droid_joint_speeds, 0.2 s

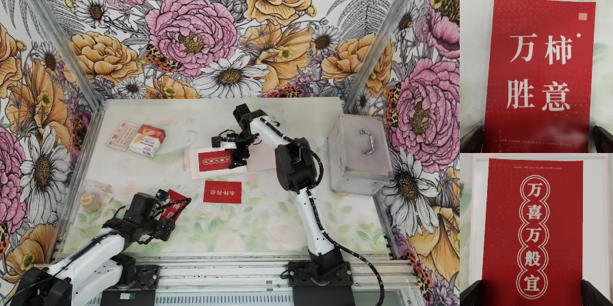R joints 24 145 122 -61 -28 -71, 438 -27 24, -9 47 -88, 99 12 -4, 89. L joints -21 54 13 -22 2 2, 184 222 14, 41 -19 -89, -42 -91 0, 95. Camera -150 -13 966, 54 -1 -84, -2 -100 0

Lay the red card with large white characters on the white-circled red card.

[0.00, -0.01, -0.02, 0.02, 0.00, 0.00, 0.10, 0.00, 0.00, 0.00, 0.00, 0.00, 0.00, 0.00]
